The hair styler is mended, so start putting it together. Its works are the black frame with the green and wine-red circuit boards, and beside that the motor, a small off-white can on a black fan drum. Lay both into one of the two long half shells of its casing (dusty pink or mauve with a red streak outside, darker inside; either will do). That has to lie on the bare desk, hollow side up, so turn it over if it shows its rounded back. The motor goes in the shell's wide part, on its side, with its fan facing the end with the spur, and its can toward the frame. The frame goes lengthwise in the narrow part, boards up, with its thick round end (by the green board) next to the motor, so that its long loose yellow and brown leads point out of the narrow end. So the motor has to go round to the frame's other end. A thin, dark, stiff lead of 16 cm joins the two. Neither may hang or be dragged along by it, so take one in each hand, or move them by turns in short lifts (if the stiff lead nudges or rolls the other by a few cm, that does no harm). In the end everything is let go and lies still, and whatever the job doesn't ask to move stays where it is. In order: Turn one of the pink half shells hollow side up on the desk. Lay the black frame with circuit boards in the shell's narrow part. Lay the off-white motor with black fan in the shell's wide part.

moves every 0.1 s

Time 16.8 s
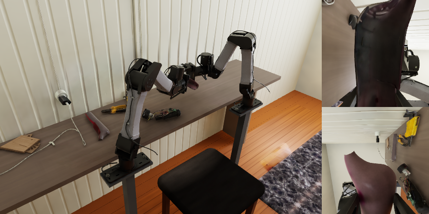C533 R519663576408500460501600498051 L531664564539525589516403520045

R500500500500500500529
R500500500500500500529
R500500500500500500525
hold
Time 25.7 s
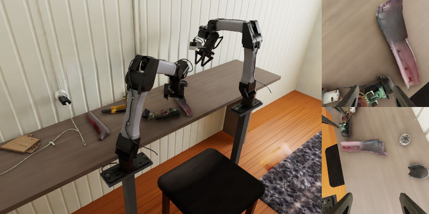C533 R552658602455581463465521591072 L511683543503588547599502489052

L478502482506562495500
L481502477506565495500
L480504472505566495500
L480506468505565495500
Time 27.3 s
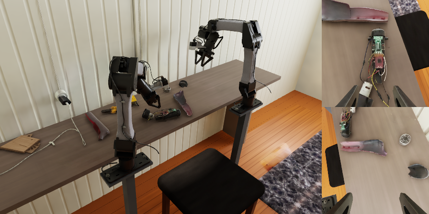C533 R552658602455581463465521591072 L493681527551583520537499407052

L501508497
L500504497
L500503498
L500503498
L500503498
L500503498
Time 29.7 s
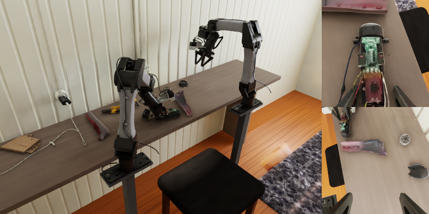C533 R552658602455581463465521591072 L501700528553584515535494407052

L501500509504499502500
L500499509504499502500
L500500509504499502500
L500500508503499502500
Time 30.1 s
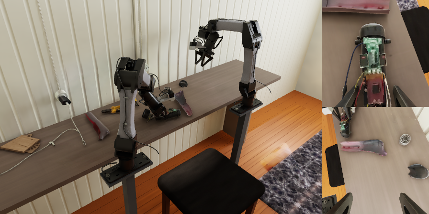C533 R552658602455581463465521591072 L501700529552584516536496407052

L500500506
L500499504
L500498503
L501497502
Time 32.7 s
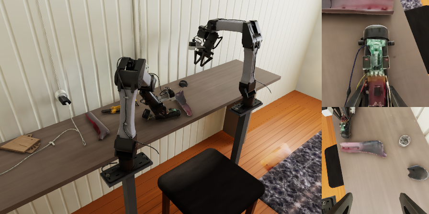C533 R550658601455581464464521591071 L501700530551584518537498407037

R462515468497502499500 L498481491500489499490
R454519463496504499500 L501477486500476499490
R450518465497506500500 L503475485502465499490
R448519469497507500500 L511479491504457499490
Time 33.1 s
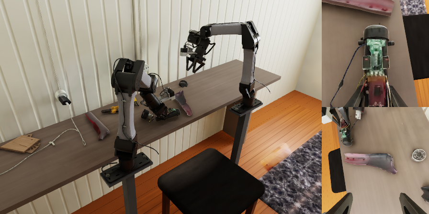C533 R536663587457580459462524589071 L502696523546585525555494416037

R446520471497508499500 L514484499506452498490
R445522472497508499500 L514489508509448498490
R445522472498508499500 L512490513511445497490
R445519472499508500500 L510487519515443497490
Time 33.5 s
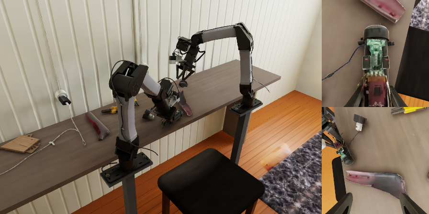C533 R522670575459580456464531588071 L510698518531586540583496445037

R443516472500508501500 L508484522519442496490
R442512471500508503500 L506485525521441497490
R442511469500508504500 L503489526521441498490
R445512465500508503500 L499487528520449500490
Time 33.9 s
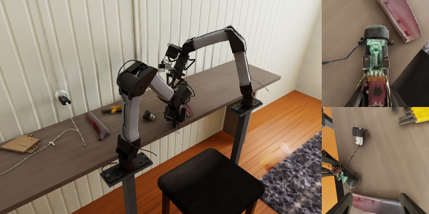C533 R507677562459579455467534588071 L517699519507581558599500488037

R446512462500508503500 L495482527520457500490
R448512458500508504500 L488481520516470502490
R450512456500508504500 L485484514512480504490
R454510458500507504500 L484487509509487505490
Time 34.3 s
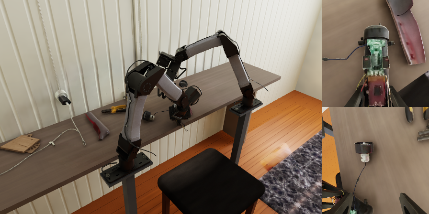C533 R495683546460579454469536588071 L518698523494576565599497513037

R456509460500507504500 L487488508507491506490
R466504474500507504500 L489489508507494506490
R475500487501507505500 L490489508507495507490
R483497498501506505500 L491490507506496506490
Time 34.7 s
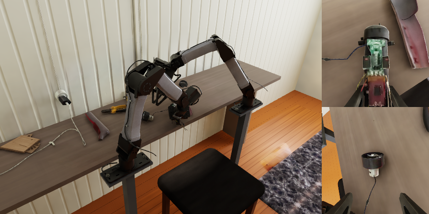C533 R488686536459578453471537588071 L516697524490574567599498517037

R485495503502505505500 L493492506505497505490
R487496502502504504500 L494494504504498504490
R488497502502504504500 L496497502503498503490
R488497502502503504500 L498498501
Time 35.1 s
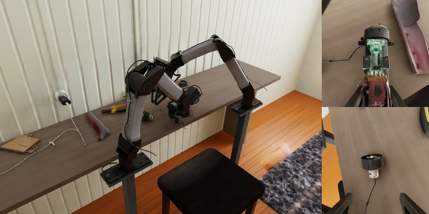C533 R487685537457578454473537589071 L515695525485571569598501520037

R489498502502503504500
R490498501502502504500
R493498500501501503500
R496499499
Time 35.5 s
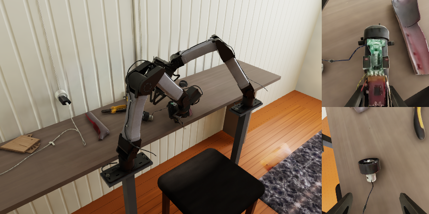C533 R485685537454577456473535590071 L515695525485570569598502520037

R498499499
hold
hold
hold
R500501497500497500500
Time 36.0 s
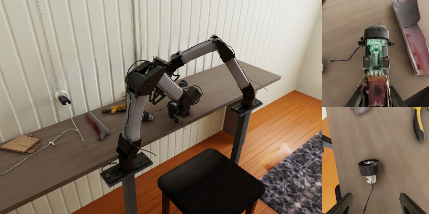C533 R484685537453577456473535590071 L515695525485570569598502520037

R498501495500494499500
R496501491500487499500
R498502487500481498500
R504508485500482496500
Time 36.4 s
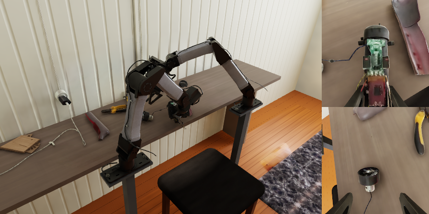C533 R478684536454576454465532588071 L515695525485570569598502520037

R510513484499485495500
R511520481498489494500
R507524479498492495500
R501526477498494496500
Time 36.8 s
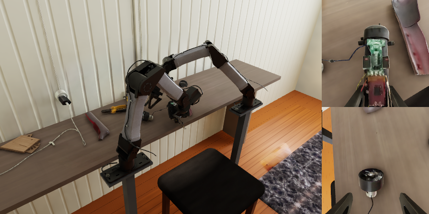C533 R478690532460578452460532586071 L515695525485570569598502520037

R498527477497495497500
R494522480497496499500
R492519483497497500500
R494510488497499500500
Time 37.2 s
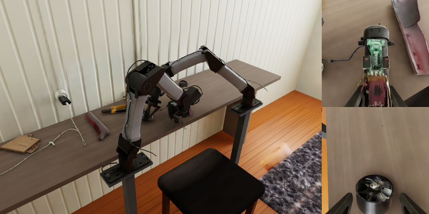C533 R476698526463579451457533584071 L515695525485570569598502520037

R496504492
R499499495
R500498497
R501499498
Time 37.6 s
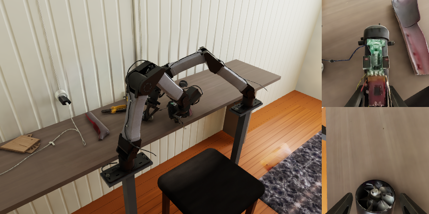C533 R475699525462578450457533584071 L515695525485570569598502520037

R502500498
R502501498
R502500498
R502500498
R502500498
R502500499
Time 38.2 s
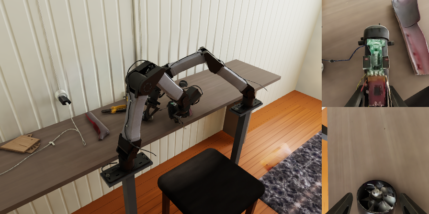C533 R475698524463578449457534584071 L515695525485570569598502520037

hold
hold
hold
hold
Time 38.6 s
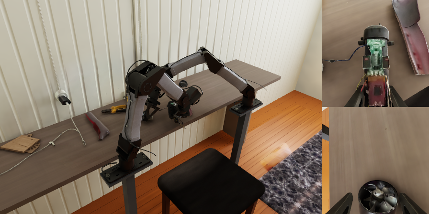C533 R476698524463577448457535583071 L515695525485570569598502520037

R501501501501500500460
R501501501501500500460
R501501501501500500460
R501501501501500500460
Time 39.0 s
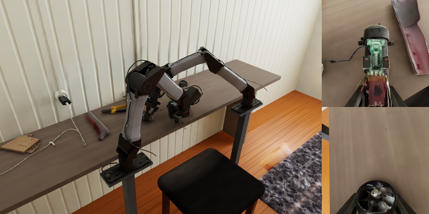C533 R476698524463577448457535583053 L515695525485570569598502520037

R501501501501500500460
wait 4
R500493508501505498490
R499484515502509496490 L500500501
R500477533503521492490 L502498504498500500490
R501470549505531489490 L503497506
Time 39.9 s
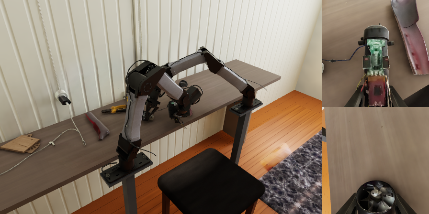C533 R476698526464579451465537586053 L516694526485571569598501520037

R506464563506540488490 L504497509496499500490
R509458576508545487490 L503498509495499500490
R517456579508548488490 L502499511494499500490
R524457577507548488490 L499499512493498501490
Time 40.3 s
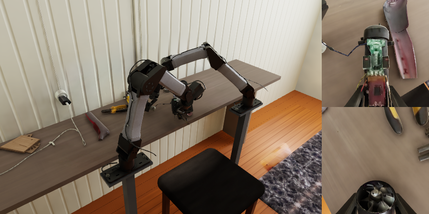C533 R479694545461588473506532594053 L520691530487573568598499519037

R533462572507548488490 L498500513492498501490
R539467569507548487490 L499500514492498501490
R546474566507548486490 L500500514491498501490
R551478563508548486490 L500500514490498501490
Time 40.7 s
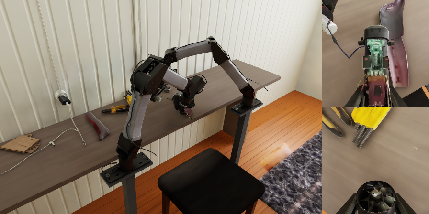C533 R488690562467594493550523584053 L522688535487576564598498521037

R556480559508548485490 L500499515489497501490
R559480556508548485490 L500499515489497501490
R561479550508547485490 L500499516488497501490
R565480547508547484490 L499500515488497501490
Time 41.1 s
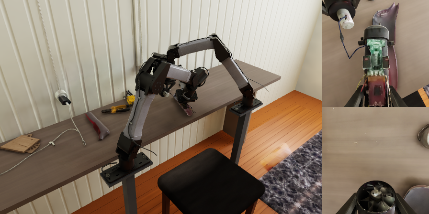C533 R501690576483598509583509555053 L526685543488580558597498523037

R558479537507540486490 L497502511489497501490
R549479528507532488490 L495504506490498502490
R536479518506521492490 L492507500492498502490
R526479512505513495490 L491508498494498502490
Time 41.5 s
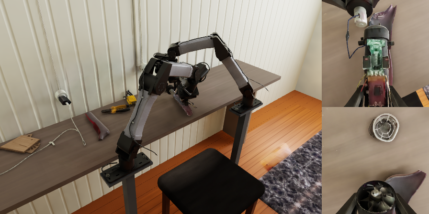C533 R511690582497599514595498531053 L528684546488584553597499524037

R519479510505508497490 L491508497495498502490
R516479510505505498490 L492507499496498502490
R515479510505504498490 L493506501497498501490
R514478510505504499490 L493506501
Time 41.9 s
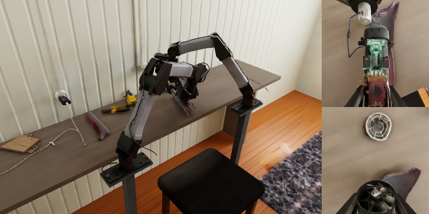C533 R512689583499599515596496528053 L527684545487585551597500525037

R513480509504503499490 L493506500
R509485507503502500490 L495504500
R506494505 L498503499
R502501502 L500503498
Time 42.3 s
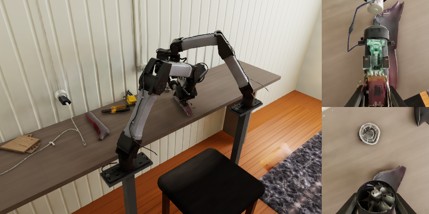C533 R515683585499598518597496525053 L526685546486585550596501526037

R501504500 L500503498
R500504500 L500502498
R499504500 L500501498
R499504500
R499504500
R499504500
R499504500
R499504500
R499504500
R499504500
R499503500
R499503500
R498503500
R498502500
R498502500
R498502500
R500502499 L501501500500500501490
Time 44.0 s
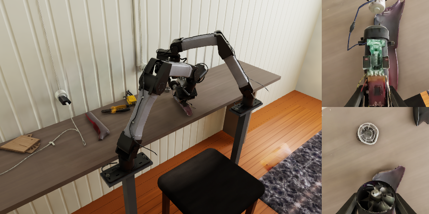C533 R515683585500598518597496525053 L525685546485586550596501526037

R502502498500500499490 L503501500
R507502495501500497490 L507501502500500503490
R511501492501500496490 L511500504500500505490
R516503490502500495490 L516499506501500505490
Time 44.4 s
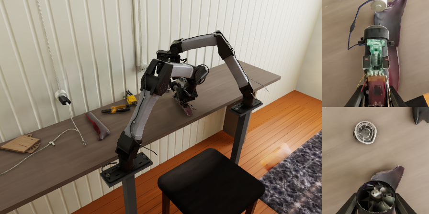C533 R517685585502598518597493525053 L527688546483587547596504527037

R518503489502500494490 L518498505502500506490
R515502489502500496490 L512500504502499506490
R509501488 L507503505503499505490
R505502490 L501506505504499504490
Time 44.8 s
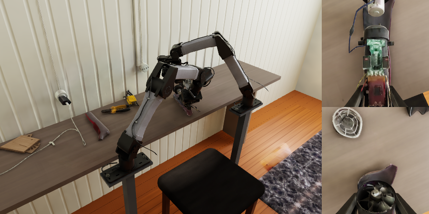C533 R522691584510598519596485525053 L532691546482587545596507526037

R500502492502500503490 L499507506505499503490
R496496493502500504490 L499504506505499503490
R496496493502500504490 L499507506505499503490
R496497493502500504490 L501507507505499502490
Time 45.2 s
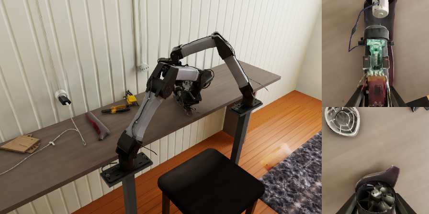C533 R523694584510598519596485524053 L531693545480587544596509526037

R497499493501500503490 L501509507505499502490
R497497493501500503490 L501507507505499502490
R497497494501499503490 L501507507506500502490
R498499493 L501507507506500502490
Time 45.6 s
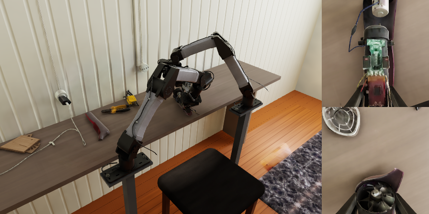C533 R523696584509598520596486524053 L531696545479587544596509527037

R499500493 L501507507506500502490
R498498493 L502504507506500501490
R498498493 L502504507505500501490
R498498493 L502504506505500501490
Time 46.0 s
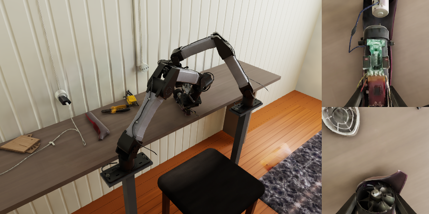C533 R523696584509598520596486524053 L531697545479587545596509527037

R498498494 L501503506504500502490
R498498493 L501503506504500502490
R498498493 L501502505504500502490
R498498494 L501502505504500502490
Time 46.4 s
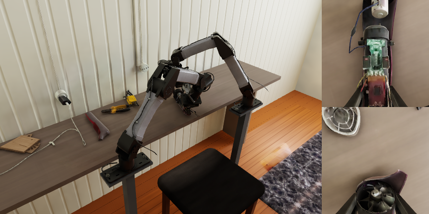C533 R523696583509597521596486525053 L531697546479586546596509527037

R498498494 L501502505503500501490
R498498495 L500502504
R499498495 L500501503
R499498496 L500500502
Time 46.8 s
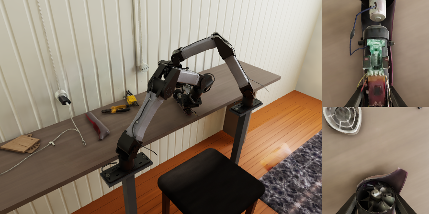C533 R522696583508597522596486525053 L531698546479585548596509527037

R499497497
R499497498
R499497498
R499497499
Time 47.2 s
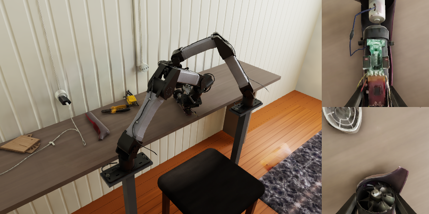C533 R522697582508597521596487525053 L531698547479585548596509527037

R499497499
R499496500
R500497501
R500496501
R500497501
R500497501
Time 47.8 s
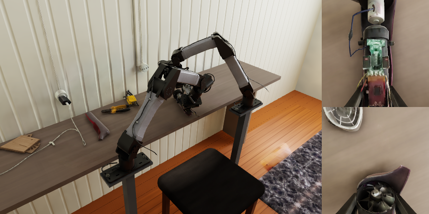C533 R522696582508598520596487525053 L531698547479585548596509527037

R500497501
R500498501
hold
hold
R500499501501500500515 L500499500500500500515
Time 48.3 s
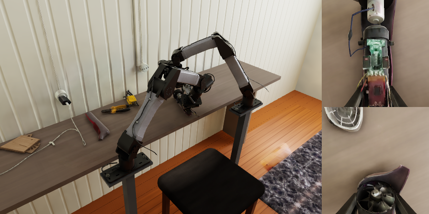C533 R522696582507598520596488525053 L531698547479585548596509527037

R500499501501500500515 L500499500500500500515
R500499501501500500514 L500499500500500500514
hold
hold
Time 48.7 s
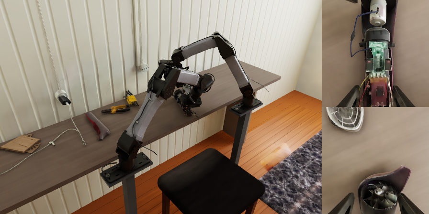C533 R522695582507598520596488525067 L531698547478585549596509527050

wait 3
R500494501 L501494497
R500488500 L502488496
R500473499 L503473492
R502462497 L505458488
R504454496 L508445485
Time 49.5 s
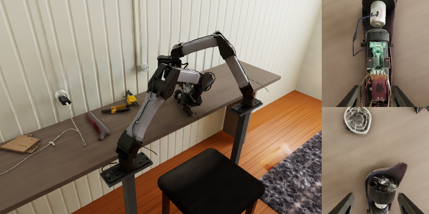C533 R519687581504598520596491525067 L532695546478585548596510527050

R508452496500501497500 L508437482
R511463497500501495500 L504440482
R514475498500501494500 L500444483
R514490498500500493500 L496457486
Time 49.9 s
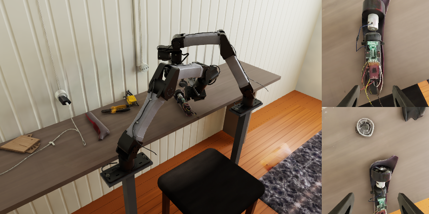C533 R519675580503598521597492524067 L535684544479585548596510525050

R512499499500500494500 L495467489
R509502500500500495500 L495474491
R506503501500500497500 L497475493
R505503501 L498474495503499498500
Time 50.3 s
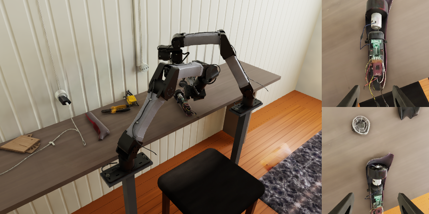C533 R520674580505598520596490525067 L534683542477585547596512526050

R504503501 L499474495503499498500
R504503501 L500475496503499497500
R504503501 L500481498503499498500
R503503501 L499491499
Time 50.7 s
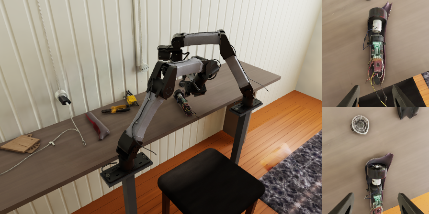C533 R520674580506598520596489525067 L534675541479585549596508527050

R503503501
R502503501 L499506500
R502502501 L500506500
L500506501
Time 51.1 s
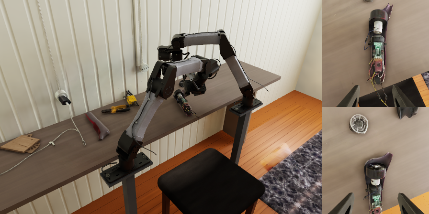C533 R521675580507598520596488525067 L534675541479584549596508527050

L500506501
L500505501
L501505501
L501505500
L500505500
L500505501
L501505500
L500505500
L500505500
L500505500
L500505500
L499505500
L499505499
L499504499
L499504499
L499504499
